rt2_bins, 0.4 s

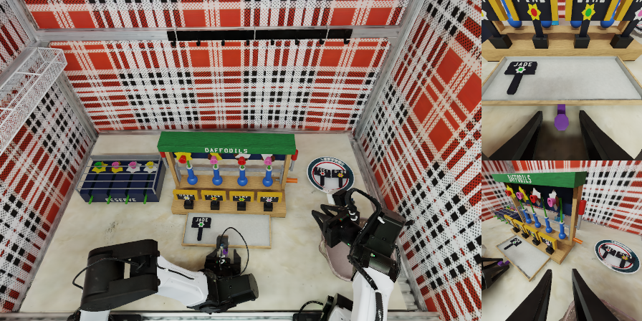R 255 -286 190, 79 51 -34, 53 -85 -2, 30. L 205 -17 20, 87 -4 -50, -4 -100 0, 55. Camera -130 -72 877, 64 1 -77, 0 -100 -1

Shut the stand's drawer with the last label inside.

0 128 128 128 128 128 128 173 128 129 127 129 129 128 213
